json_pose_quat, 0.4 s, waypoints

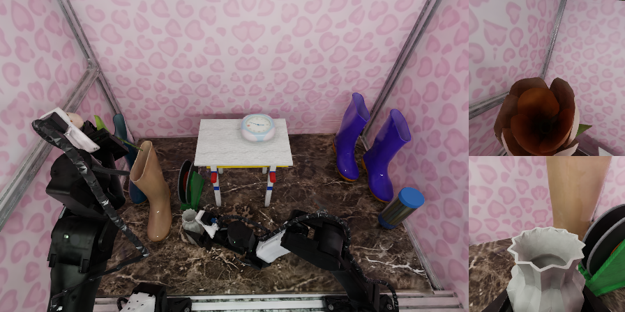R 235 206 116, 43 90 -5, 90 -43 0, 60. L 259 359 542, 89 44 11, 40 -88 27, 4. Camera -119 55 892, 64 1 -77, -1 -100 -2
{"right": {"position": [0.235, 0.206, 0.116], "rotation": [0.369, -0.613, -0.387, -0.581], "gripper": 0.060}, "left": {"position": [0.259, 0.359, 0.542], "rotation": [0.068, -0.622, -0.239, -0.742], "gripper": 0.004}}

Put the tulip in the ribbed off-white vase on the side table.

{"right": {"rotation": [0.369, -0.612, -0.387, -0.582], "gripper": 0.048}, "left": {"position": [0.246, 0.282, 0.501], "rotation": [-0.010, -0.773, -0.032, -0.633], "gripper": 0.000}}
